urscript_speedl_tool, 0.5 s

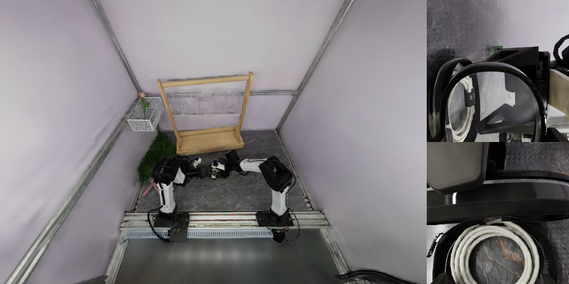R 19 853 406, -73 68 2, 5 3 100, 70. L -46 826 401, 96 17 21, 18 -98 -5, 71. Camera 884, -1 78 63, 100 1 0

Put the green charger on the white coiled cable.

speedl(in_tool([-0.106, 0.011, -0.192, -0.12, 0.11, 0.10]), a=5) # right
rq_move(61) # right
speedl(in_tool([0.000, 0.000, 0.000, 0.00, 0.00, 0.00]), a=5) # left
rq_move(75) # left
